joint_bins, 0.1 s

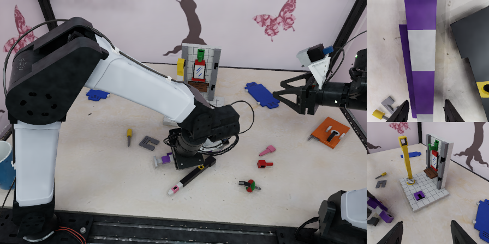R joints -15 74 43 -16 -64 -44, 318 -234 193, 52 79 -31, 84 -55 0, 58. L joints -64 111 71 -48 -24 6, 213 18 26, 38 15 -91, -86 -31 -41, 45. Camera -193 5 543, 72 2 -69, 5 -100 3

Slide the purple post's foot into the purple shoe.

128 128 128 128 128 128 160 128 128 128 128 128 128 112
